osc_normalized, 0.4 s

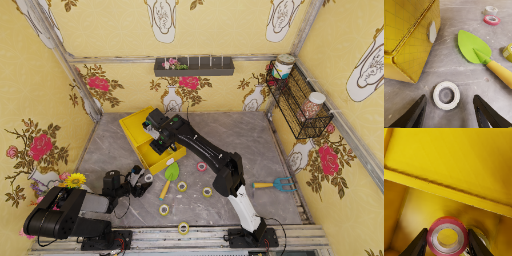R 338 87 204, 27 35 -90, 79 -62 0, 51. L 260 180 28, 60 -63 -50, -71 -70 3, 65. Camera -131 -62 885, 65 0 -76, -1 -100 -2

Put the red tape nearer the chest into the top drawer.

[0.011, 0.008, -0.051, -0.024, 0.016, -0.007, -0.05, 0.037, -0.036, -0.093, 0.008, 0.002, 0.002, -0.45]
